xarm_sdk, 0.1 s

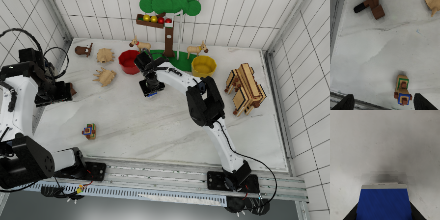R 391 63 40, 22 16 -96, 50 -87 -3, 47. L 226 384 191, 26 10 -96, 32 -95 -1, 74. Camera -147 -41 847, 48 3 -88, 7 -100 1
right.set_servo_cartesian([390.8, 62.7, 39.5, -178.3, -15.9, 29.2])
right.set_gripper_position(435)
left.set_servo_cartesian([225.9, 383.9, 190.8, -179.3, -16.2, 18.4])
left.set_gripper_position(686)

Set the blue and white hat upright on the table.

right.set_servo_cartesian([387.9, 60.9, 23.9, -179.2, -14.2, 29.5])
right.set_gripper_position(21)
left.set_servo_cartesian([217.4, 382.9, 191.7, -179.9, -13.7, 19.5])
left.set_gripper_position(680)
